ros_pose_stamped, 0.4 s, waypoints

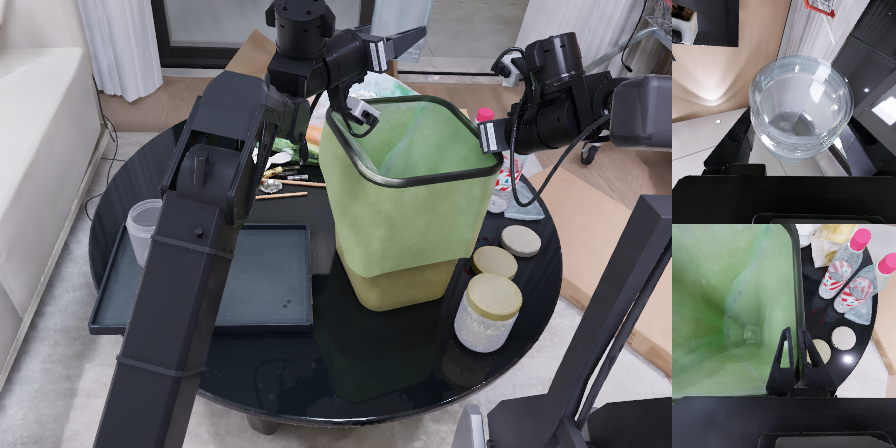R 524 -73 285, 70 23 -68, 31 -95 0, 7. L 581 77 423, 61 -78 13, 78 57 -27, 75. Camera -130 191 719, 73 -5 -68, -1 -100 6
right_pose: {position: {x: 0.5236, y: -0.0734, z: 0.2854}, orientation: {x: -0.904, y: -0.144, z: -0.396, w: 0.064}}
right_gripper: {position: 0.0066}
left_pose: {position: {x: 0.5808, y: 0.0766, z: 0.4231}, orientation: {x: 0.204, y: 0.626, z: -0.418, w: 0.626}}
left_gripper: {position: 0.0747}

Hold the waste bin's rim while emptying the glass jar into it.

right_pose: {position: {x: 0.5237, y: -0.0735, z: 0.2854}, orientation: {x: -0.905, y: -0.143, z: -0.397, w: 0.063}}
right_gripper: {position: 0.0000}
left_pose: {position: {x: 0.5806, y: 0.0756, z: 0.4223}, orientation: {x: 0.217, y: 0.623, z: -0.407, w: 0.632}}
left_gripper: {position: 0.0522}
